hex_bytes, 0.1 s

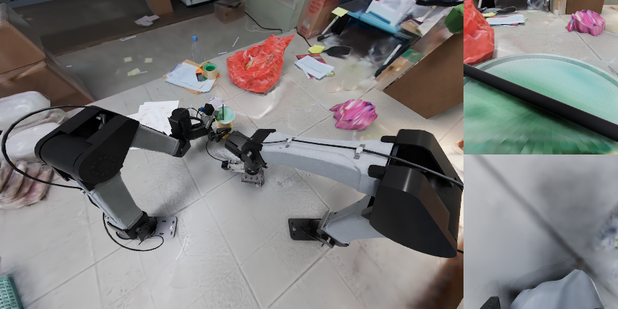R 81 532 149, 6 100 -3, 16 2 99, 54. L -31 459 362, 87 17 46, 46 0 -89, 81. Camera 553, 0 91 42, 100 0 0

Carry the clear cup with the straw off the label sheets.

8017FF7FC80880C7FC00E800800800800800800000
